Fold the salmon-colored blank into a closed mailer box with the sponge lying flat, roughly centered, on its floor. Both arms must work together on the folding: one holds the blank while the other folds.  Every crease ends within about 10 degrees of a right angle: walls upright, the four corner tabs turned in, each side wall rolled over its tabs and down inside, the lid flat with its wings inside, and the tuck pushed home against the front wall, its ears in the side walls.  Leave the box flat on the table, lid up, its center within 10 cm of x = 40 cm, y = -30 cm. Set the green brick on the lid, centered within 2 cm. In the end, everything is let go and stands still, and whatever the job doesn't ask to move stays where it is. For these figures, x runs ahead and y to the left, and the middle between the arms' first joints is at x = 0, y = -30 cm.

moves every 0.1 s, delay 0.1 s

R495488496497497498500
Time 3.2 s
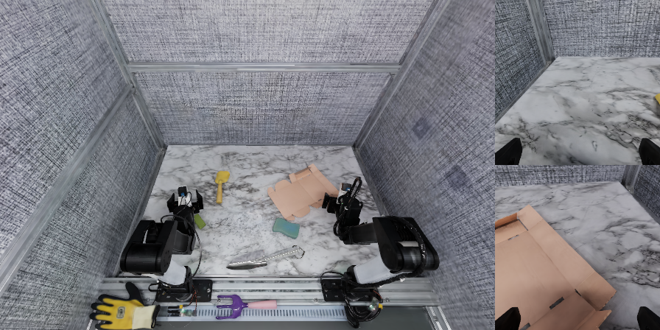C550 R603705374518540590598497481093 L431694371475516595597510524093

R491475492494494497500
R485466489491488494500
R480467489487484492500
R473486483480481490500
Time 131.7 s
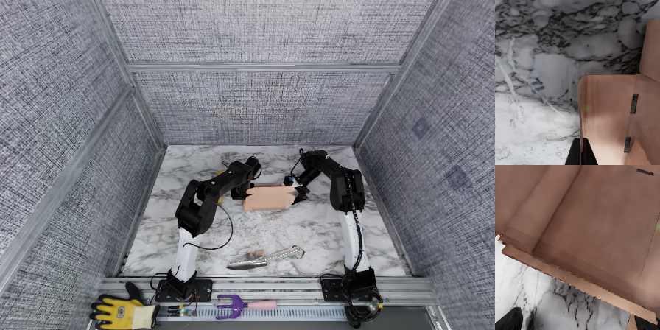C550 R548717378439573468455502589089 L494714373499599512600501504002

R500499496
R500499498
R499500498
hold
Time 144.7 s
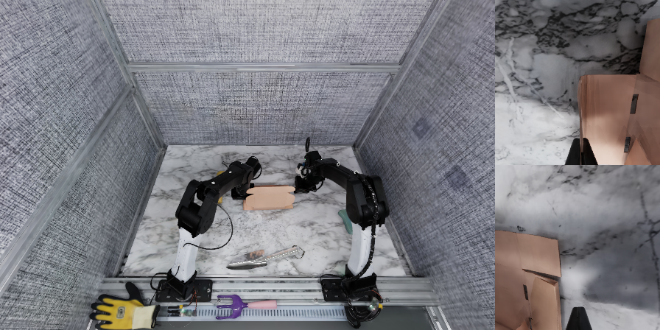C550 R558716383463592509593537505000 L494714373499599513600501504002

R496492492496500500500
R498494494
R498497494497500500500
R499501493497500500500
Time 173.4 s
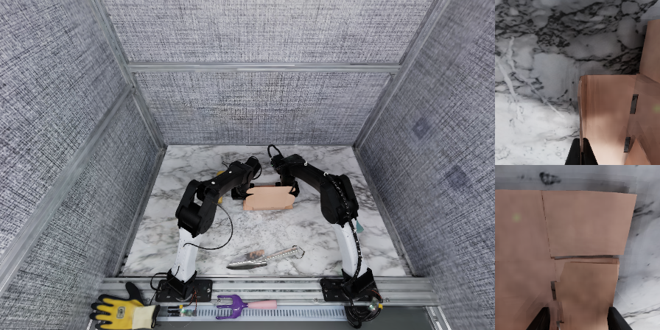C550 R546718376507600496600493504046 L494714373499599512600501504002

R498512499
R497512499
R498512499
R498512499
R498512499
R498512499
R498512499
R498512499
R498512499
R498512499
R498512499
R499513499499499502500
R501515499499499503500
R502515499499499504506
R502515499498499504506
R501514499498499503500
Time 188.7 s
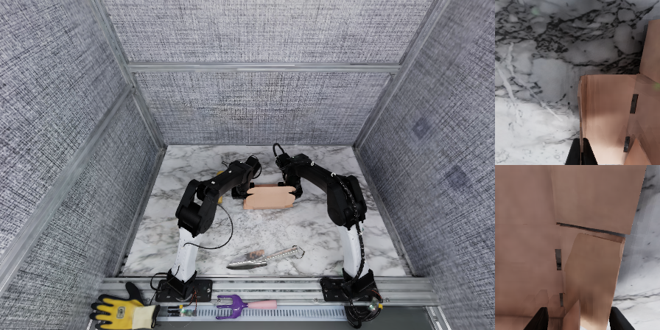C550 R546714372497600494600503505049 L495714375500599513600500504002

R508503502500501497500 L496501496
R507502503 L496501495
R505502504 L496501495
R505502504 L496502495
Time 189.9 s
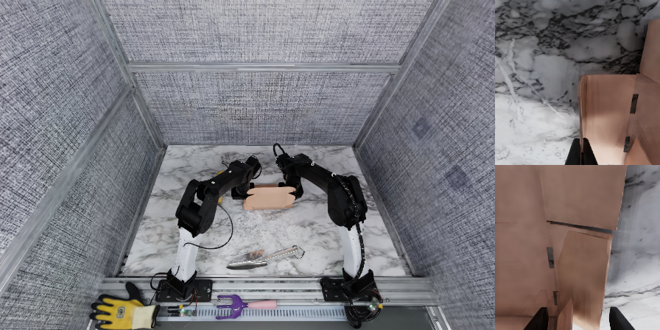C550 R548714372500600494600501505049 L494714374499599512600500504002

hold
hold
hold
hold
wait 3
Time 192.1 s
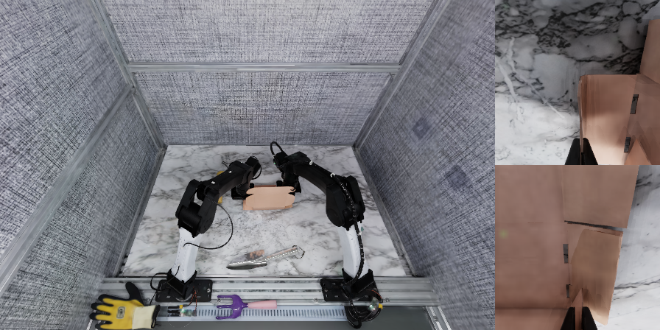C550 R544711373499600494600501504005 L494714373499599512600500504002

R490502496
R492502496
R495502496
R496502496
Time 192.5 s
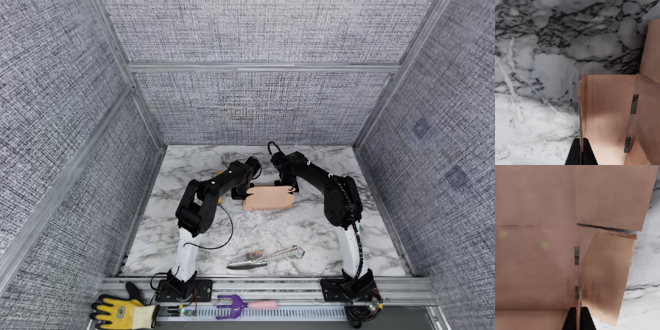C550 R542711373499600495600501504004 L494714373499599512600501504002

R496502496
R498502497499499500516
R500502498500499500516
R501502498500500500509
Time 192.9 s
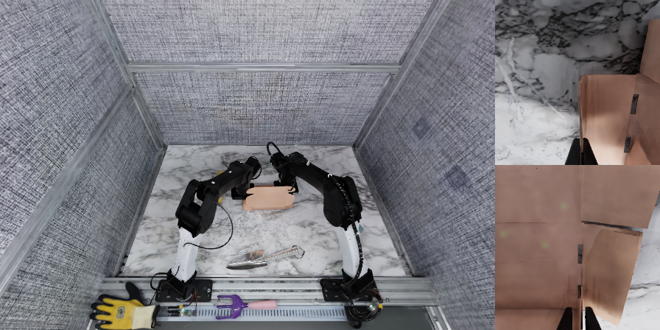C550 R542712372500600494600501504019 L494714373499599512600501504002

R502502498
R502502498
R502502498
R502502497
R502502497
R502500499
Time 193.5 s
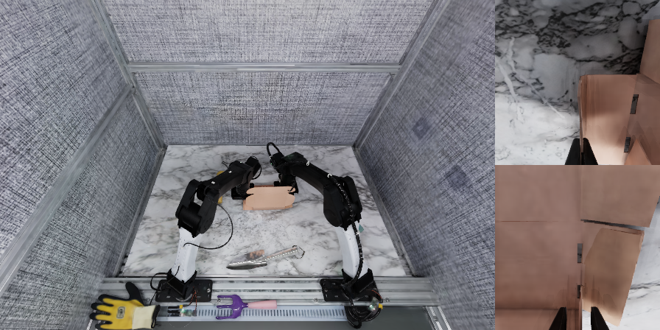C550 R542713371500600493600500504019 L494714373499599512600501504002

R500498501
R499497502
R500497502
R500497501
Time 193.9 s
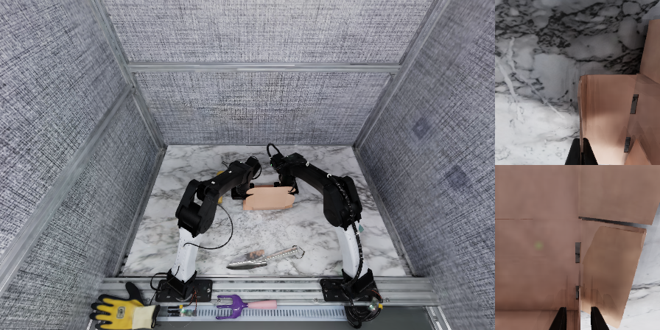C550 R542713371500600493600500504019 L494714373499599512600501504002

R500497501
R500497501
R500497501
R500497501
R501497511497500498505
R502497520495500496505
R501500519495500496500
R512512507491499493516
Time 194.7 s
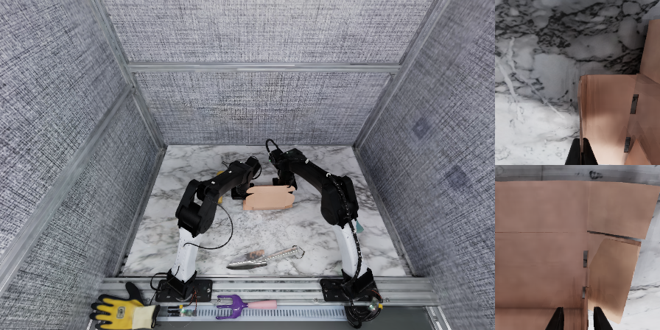C550 R539709379498600497600502504024 L494714373499599512600501504002

R522517494488499490516
R520520495490499491510
R515521496493499492500
R511521496495499493500
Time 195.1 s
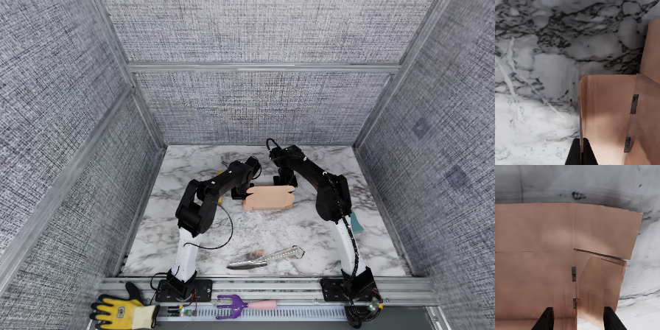C550 R543712378504599489600496503040 L494714373499599512600501504002

R507519497496498494500
R507520497496498495500
R506522497496499496500
R505524497496499496500
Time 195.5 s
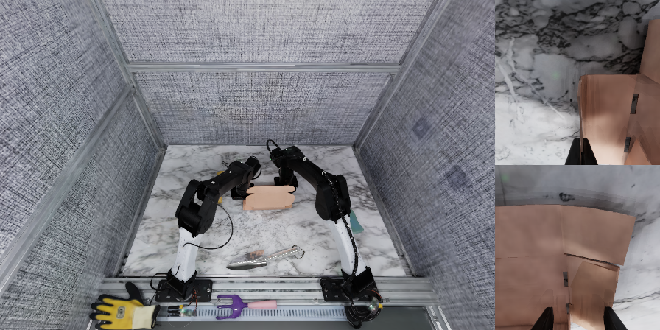C550 R544713378506599489600494503040 L494714373499599512600501504002

R505523497497499496500
R504523497497499497500
R504522497497499499500
R504518498497499499500
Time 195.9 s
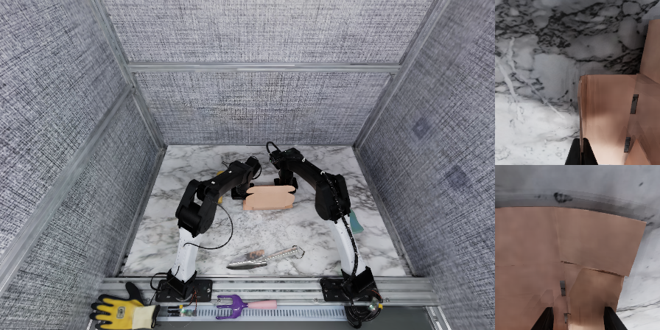C550 R545717378507599488600494503040 L494714373499599512600501504002

R503515499497498499500
R502511499
R502511499
R502511499
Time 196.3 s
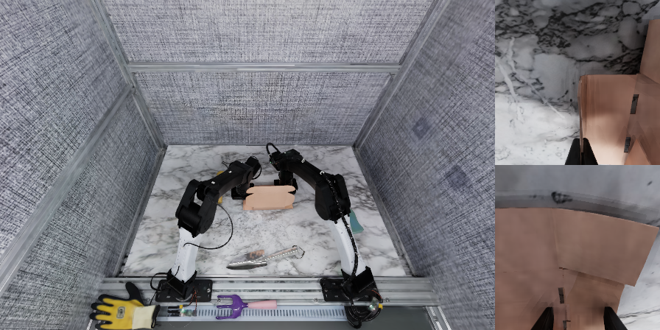C550 R545717378507599488600494504040 L494714373499599512600501504002

R502511499
R502510499
R502510499
R502509499
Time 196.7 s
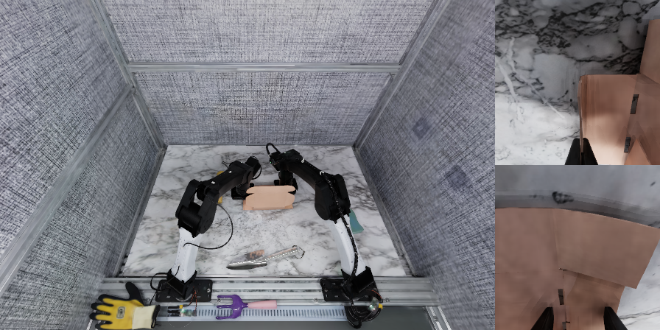C550 R545718377507599487600494505040 L494714373499599512600501504002

R502509498
R502509498
R502508498
R502508498
R502508498
R502508498
R502508498
R502508498
R502508498
R503502496498501501500
R504496495498501502500
R508496494498501505514
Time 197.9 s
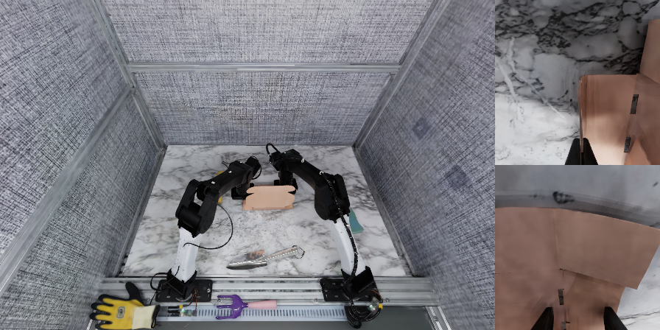C550 R545718377507599486600494506040 L494714373499599512600501504002

R511497494498501507514
R512498495499501505508
R515498496
R515499496
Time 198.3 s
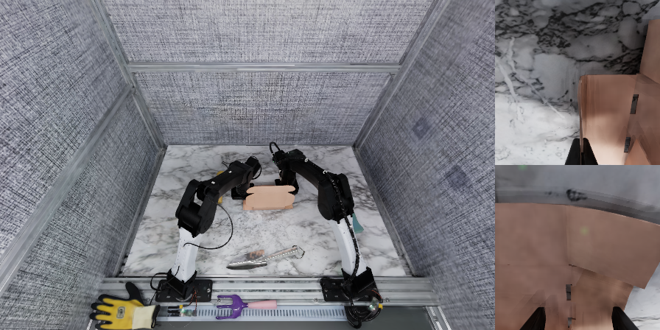C550 R544717377497599486600504506053 L494714373499599512600501504002

R515503496499501496500
R514506495499501496500
R514508496499501496500
R514511496499501496500
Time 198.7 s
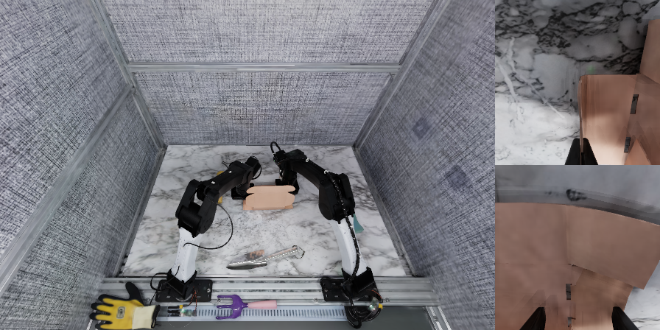C550 R544717377496599487600505506053 L494714373499599512600501504002

R514512495498501495500
R514512495498501495500
R514512495497501495500
R514512494497501495500
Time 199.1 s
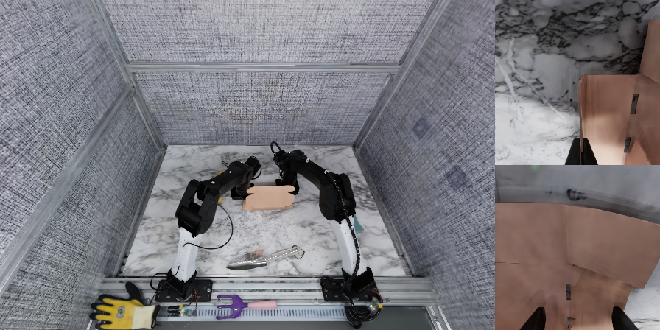C550 R544717377496599487600505506053 L494714373499599512600500504002

R514512494497501495500
R514512495497501495500
R514512494497501495500
R514512494497501495500
R514512494497501495500
R514512495497501495500
R514512494497501495500
R514512494497501495500
R514512494497501495500
R514511495497501495500
R514511495497501495500
R514511495497501495500
R512499495497501495500
R510487495497501495500
R512488496498501495500
R514489496498501495500
R512490496500501497500
R507490497
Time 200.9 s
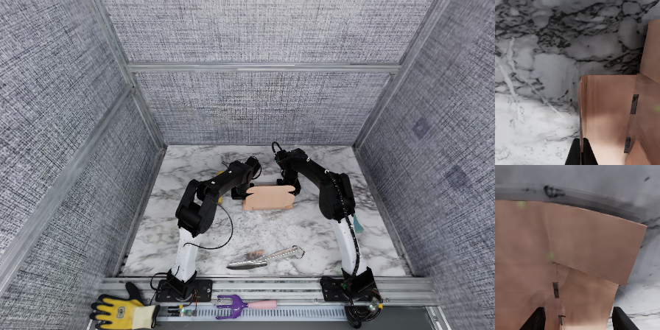C550 R547717377499599485600502505053 L494714373499599512600501504002

R503490497
R501489498
R500493498
R500497498
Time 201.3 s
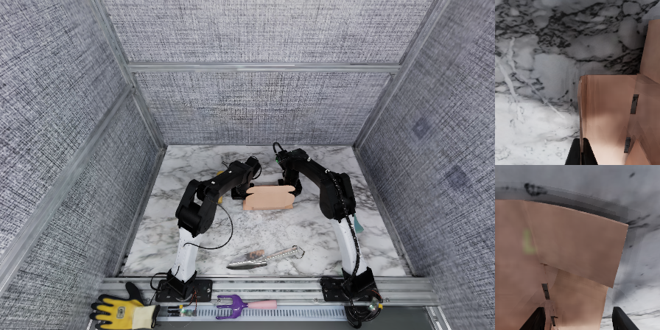C550 R548717377500599484600501505053 L494714373499599512600501504002

R500500499
R499498502
R499501502
R499503501
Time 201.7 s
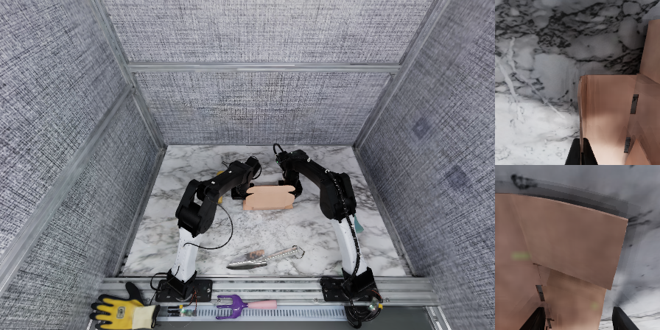C550 R548718376500599483600501505053 L494714373499599512600501504002

R499506500
R499508501
R500508500
R500507501
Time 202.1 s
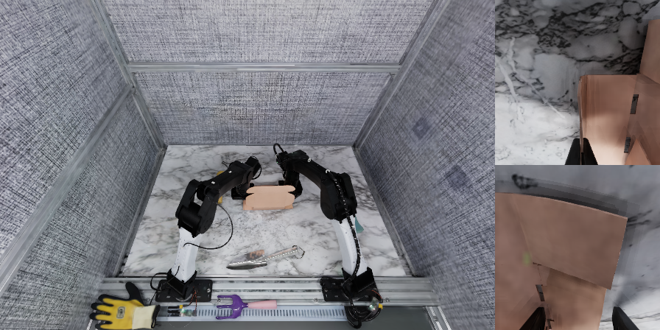C550 R548718376499599484600501505053 L494714373499599512600501504002

R499507501
R499507500
R499507500
R500507501
R500507501
R500507500
R499507500
R499507500
R499507500
R500507500
R500507501
R500507501
R499507500
R498508500497500498495
R498508500494500498495
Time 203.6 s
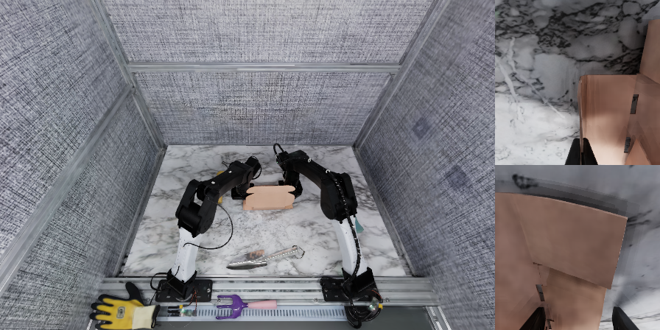C550 R548718376499599485600502505052 L494714373499599512600501504002

R498507501495500498490
R498508500496500498493
R500508500498500498489
R501508501499500498492
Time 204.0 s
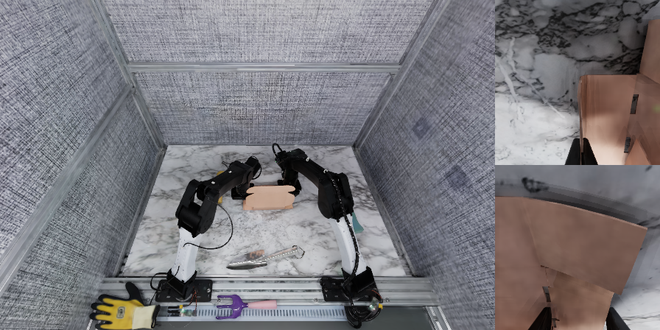C550 R547718376500598481600501505040 L494714373499599512600501504002

R501508501500500498495
R499508501
R499508501
R500508501
R500506501499501505500
R501504500499501510500
R500502499498500517500
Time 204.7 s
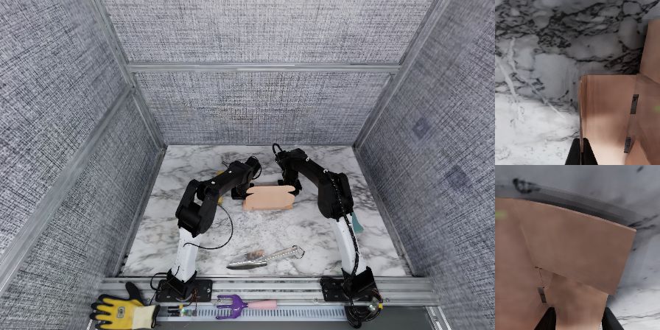C550 R548718376498598480600503505036 L494714373499599512600501504002

R499499499499500521500
R499498500499499523500
R499497499499499524500
R499497500499499525500
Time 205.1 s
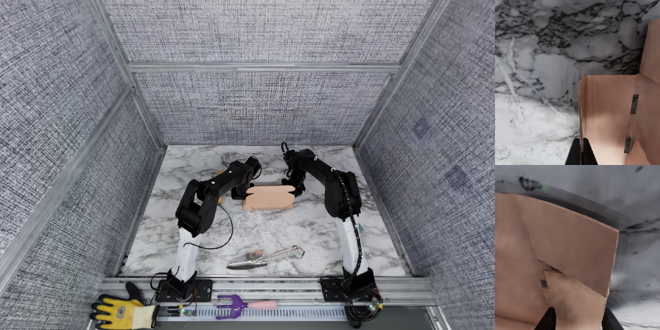C550 R548718376477595479597524503036 L494714374499599512600501504002

R500497499499499525500
R499498499499499518500
R499499499500498510500
R499500499501498504500
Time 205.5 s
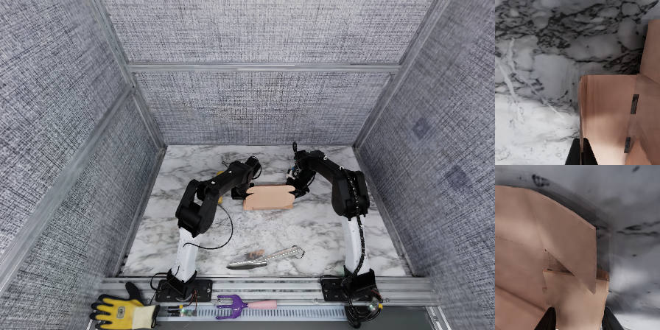C550 R549717376458588478590543502036 L494714374499599512600500504002

hold
hold
hold
hold
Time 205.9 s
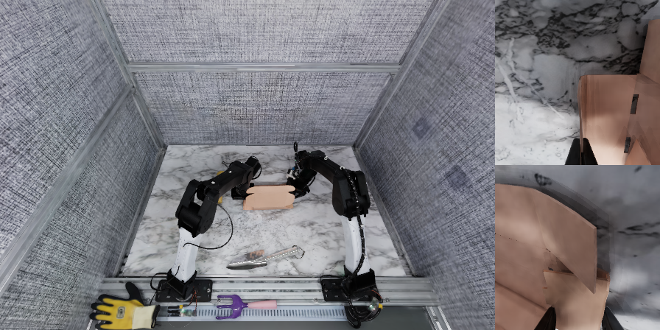C550 R549716376458588478590544503036 L494714374499599512600500504002

hold
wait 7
R500500499502500508500
R501498499503501516500
R501496499504502523500
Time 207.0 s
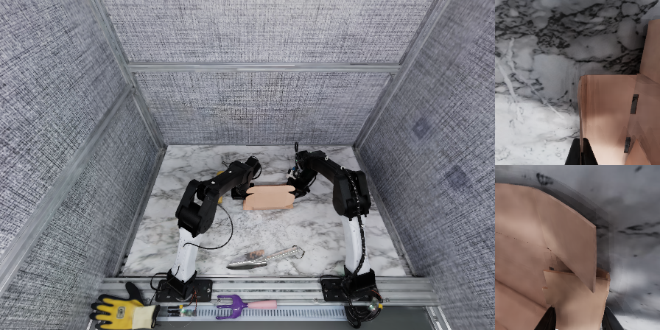C550 R549716376452585479587550503036 L494714374499599512600500504002

R501495500505503525500
R500493500505503526500
R500492500505504526500
R500491500504504526500
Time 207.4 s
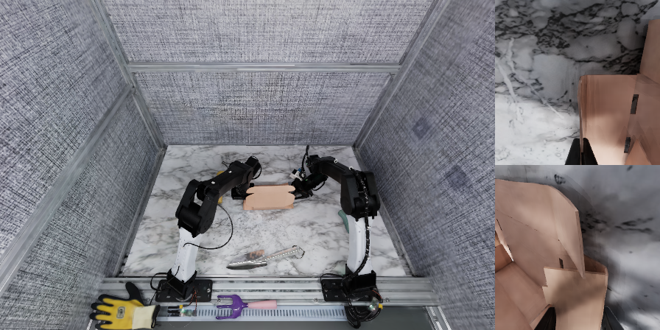C550 R550715376429569485570572501036 L494714374499599512600500504002

R499489500504504526500
R499490500504502518500
R498491500503501511500
R497492501502500506500
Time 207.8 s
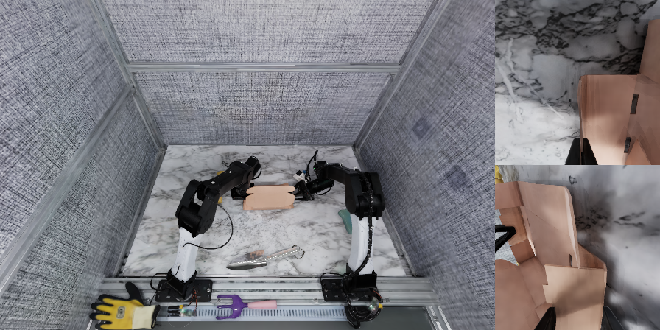C550 R551715376418556490556583501036 L494714374499599512600500503002

R497492501501500504500
R497492500500500504500
R497492500500500504500
R497492500500500504500
R497492501501500504500
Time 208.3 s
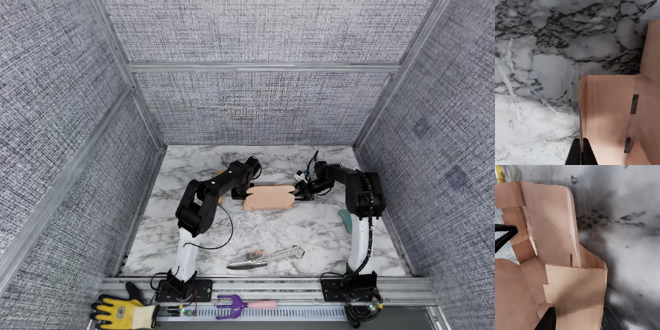C550 R551715376417555490555583502036 L494714374499599512600500503002

R497493501500500503500
R498493501
R498494501
R498495501
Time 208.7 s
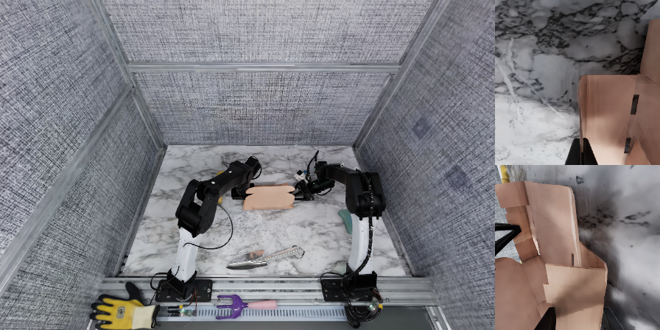C550 R551714376416553490554584502036 L494714374499599512600501503002

R499496501
R499497502
R500497502
R500498502
